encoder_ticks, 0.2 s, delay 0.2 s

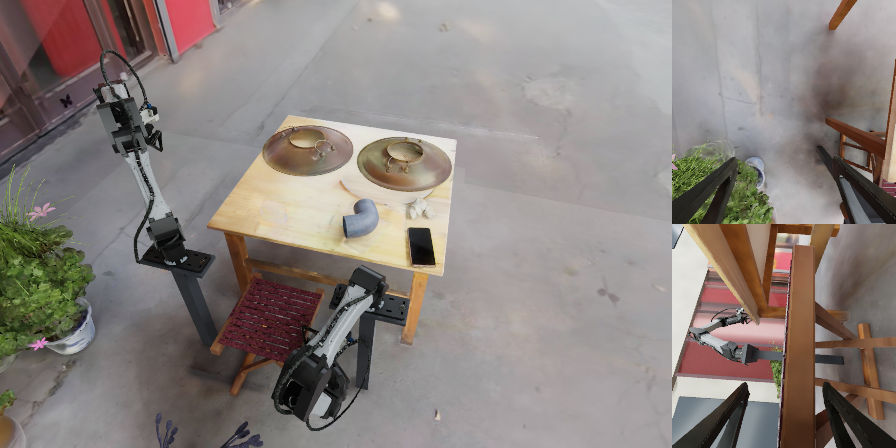R joints 162 190 76 -70 68 -90, -47 -120 315, 64 77 3, 7 -3 -100, 76. L joints 45 114 105 -69 13 44, 331 574 634, 31 -1 -95, -1 -100 1, 92. Camera -657 -395 1408, 70 20 -69, 27 -96 -1
3887,4213,2918,1247,2827,1019,76,2558,3342,3248,1259,2194,2546,92

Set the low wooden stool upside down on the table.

3792,4214,2870,1358,2973,1007,70,2558,3342,3248,1259,2194,2546,93
